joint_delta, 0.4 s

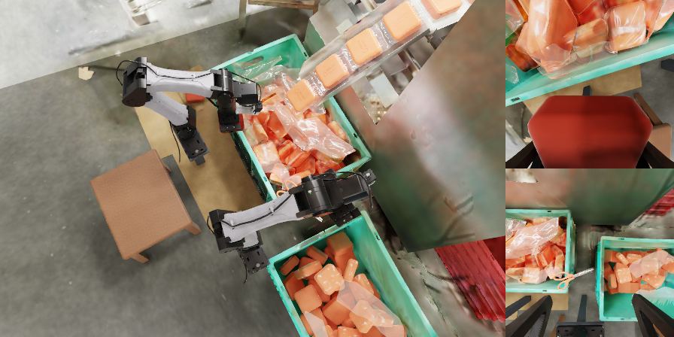R joints -13 77 99 -84 -4 -11, 277 -275 653, 48 -1 -88, -1 -100 1, 92. L joints -25 65 49 -72 1 -5, 150 161 442, 1 -1 -100, -34 -94 1, 87. Camera -36 -352 1662, 13 25 -96, 88 -48 0

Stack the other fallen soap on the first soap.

L720490543451499624459
